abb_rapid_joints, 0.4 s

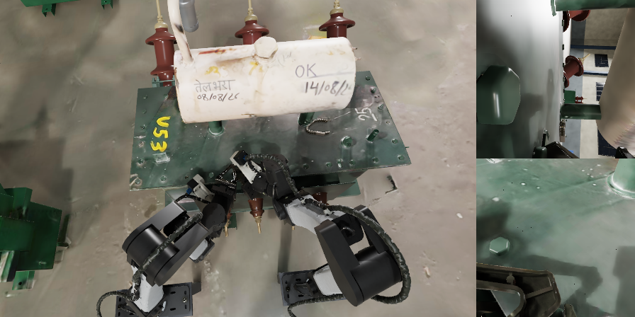R joints 19 94 31 28 -26 -13, 337 -33 14, 54 66 -52, 74 -67 -8, 16. L joints -46 118 24 85 -22 -94, 334 -18 18, 91 -39 -16, 15 -6 99, 76. Camera 58 -22 803, 38 -2 -92, -10 -100 -1
T_ROB_R: MoveAbsJ [19.3,94.1,30.6,27.6,-26.4,-12.7], vmax, fine, tool0;
T_ROB_R: g_MoveTo 16.3;
T_ROB_L: MoveAbsJ [-45.5,118.3,23.6,84.6,-21.9,-94.1], vmax, fine, tool0;
T_ROB_L: g_MoveTo 76.5;

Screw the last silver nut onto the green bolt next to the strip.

T_ROB_R: MoveAbsJ [19.4,92.3,31.1,31.9,-26.5,-12.2], vmax, fine, tool0;
T_ROB_R: g_MoveTo 0.0;
T_ROB_L: MoveAbsJ [-45.5,118.4,23.5,86.7,-21.9,-94.2], vmax, fine, tool0;
T_ROB_L: g_MoveTo 75.9;
